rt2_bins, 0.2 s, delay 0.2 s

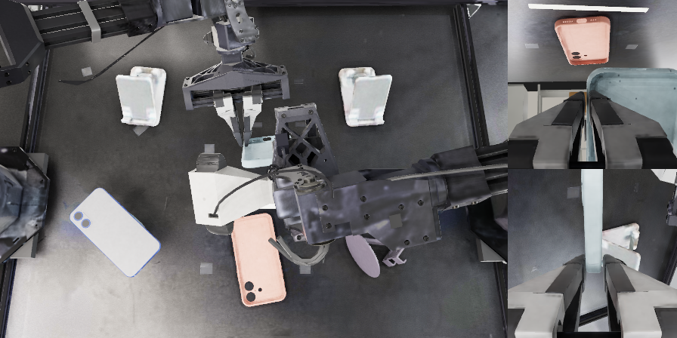R 22 -56 231, 51 -1 -86, 85 14 50, 11. L 83 18 134, -69 -11 -72, 11 -99 5, 2. Camera -160 -7 805, 28 1 -96, 0 -100 -1

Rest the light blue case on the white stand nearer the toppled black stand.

0 128 129 127 127 128 128 255 128 128 128 128 128 128 180
